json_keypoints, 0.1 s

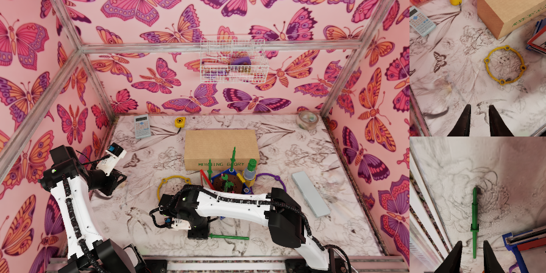R 114 78 69, -2 -14 -99, 100 -7 -1, 27. L 247 352 219, 53 -35 -77, -55 -84 0, 22. Camera -128 62 880, 64 1 -77, 0 -100 -1
{"right": {"points": [116.3, 95.1, 187.8, 90.9, 80.1, 69.2, 137.7, 76.8, 68.9]}, "left": {"points": [183.2, 394.3, 311.6, 235.8, 334.7, 219.3, 258.7, 369.9, 219.2]}}

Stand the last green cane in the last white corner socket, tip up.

{"right": {"points": [116.4, 95.5, 179.1, 91.8, 82.5, 60.0, 139.3, 79.3, 60.0]}, "left": {"points": [183.2, 394.3, 311.6, 235.8, 334.6, 219.3, 258.8, 369.9, 219.2]}}
